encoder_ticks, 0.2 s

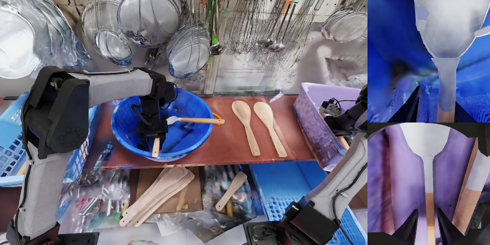R joints -47 133 110 -61 -8 -45, 338 -639 19, 17 4 -99, -3 -100 -5, 39. L joints -37 127 105 -79 11 -39, 286 60 46, -28 -2 -96, 6 -100 0, 38. Camera -69 -5 558, 67 -6 -74, -6 -100 3
1510,3564,3298,1351,1958,1534,39,1632,3492,3240,1145,2178,1604,38

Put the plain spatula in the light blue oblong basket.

1518,3569,3271,1417,1954,1540,40,1632,3492,3240,1145,2178,1604,38
